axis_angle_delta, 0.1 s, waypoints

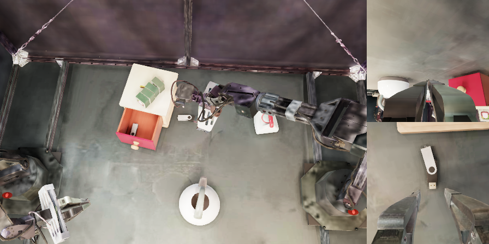R 226 -49 48, 6 32 -95, 98 -21 0, 35. L -69 260 80, 35 -62 -71, 87 49 0, 0. Camera -161 -22 1037, 34 2 -94, 5 -100 0

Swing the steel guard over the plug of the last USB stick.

right position: 0.0 0.0 -1.5; rotation: -0.91 0.26 -0.33 0.4; gripper: 3.0
left position: 0.0 0.0 0.0; rotation: 0.47 -0.08 -0.88 0.2
